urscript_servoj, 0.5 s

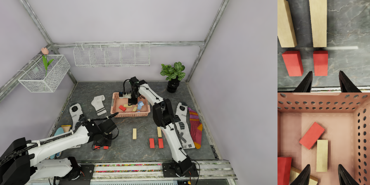R joints 28 144 133 -64 -22 -60, 451 7 59, 3 45 -89, 100 1 3, 50. L joints -49 78 45 -53 -2 -47, 149 143 48, 6 -2 -100, -3 -100 1, 48. Camera -50 -63 790, 64 -1 -77, -2 -100 0
servoj([0.4902, 2.5131, 2.3205, -1.1172, -0.3922, -1.0480]) # right
rq_move(120) # right
servoj([-0.8565, 1.3632, 0.7843, -0.9246, -0.0392, -0.8243]) # left
rq_move(126) # left

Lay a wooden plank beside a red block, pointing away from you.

servoj([0.5091, 2.5769, 2.2820, -1.0298, -0.3787, -1.0013]) # right
servoj([-0.7485, 1.2004, 0.8689, -1.0535, -0.0670, -0.6370]) # left
rq_move(125) # left
